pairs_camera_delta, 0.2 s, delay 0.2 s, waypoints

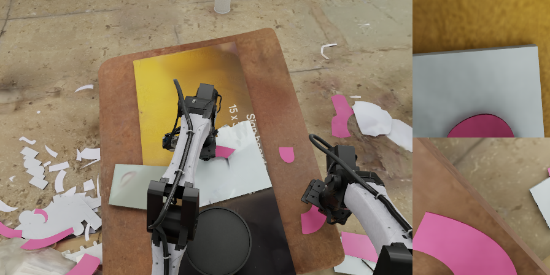R 310 186 843, 8 38 92, 84 47 -27, 69. L -2 40 934, 7 42 90, -5 -90 42, 44. Camera 1038, 0 -56 -83

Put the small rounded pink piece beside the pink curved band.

R: position x=-1 y=+16 z=+10 rotation rx=-0.8 ry=-0.2 rz=+0.1 grip=+1 | L: position x=+1 y=-2 z=-1 rotation rx=+1.2 ry=+0.3 rz=+0.0 grip=-3
